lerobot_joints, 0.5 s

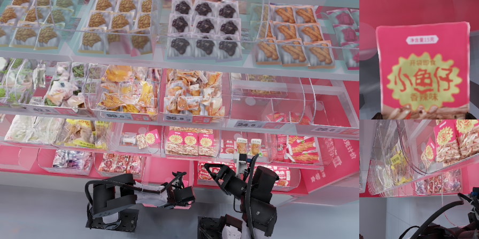R joints -17 38 58 -67 -61 32, 162 -144 393, 57 74 -35, 0 -43 -90, 91. L joints -71 100 44 -19 -16 -62, 145 -27 61, 34 -13 -93, -14 -99 9, 68. Camera -89 -35 1065, 57 3 -82, 9 -100 2
{"right_j1.pos": -16.7, "right_j2.pos": 38.0, "right_j3.pos": 58.3, "right_j4.pos": -67.5, "right_j5.pos": -60.9, "right_j6.pos": 32.0, "right_grip.pos": 99, "left_j1.pos": -71.1, "left_j2.pos": 100.4, "left_j3.pos": 43.5, "left_j4.pos": -19.2, "left_j5.pos": -15.6, "left_j6.pos": -61.5, "left_grip.pos": 74}

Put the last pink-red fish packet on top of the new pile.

{"right_j1.pos": -16.7, "right_j2.pos": 38.0, "right_j3.pos": 58.3, "right_j4.pos": -67.5, "right_j5.pos": -60.9, "right_j6.pos": 32.0, "right_grip.pos": 100, "left_j1.pos": -71.1, "left_j2.pos": 100.1, "left_j3.pos": 43.2, "left_j4.pos": -19.2, "left_j5.pos": -15.7, "left_j6.pos": -61.9, "left_grip.pos": 87}
